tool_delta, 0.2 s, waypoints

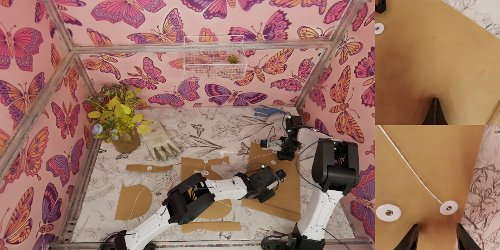R 442 883 528, 5 98 20, 27 -20 94, 49. L 331 887 354, 60 76 26, 39 1 -92, 0. Camera 904, -2 78 63, 100 2 0

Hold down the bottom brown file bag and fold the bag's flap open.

R498528510497500502501 L486500506500496499500
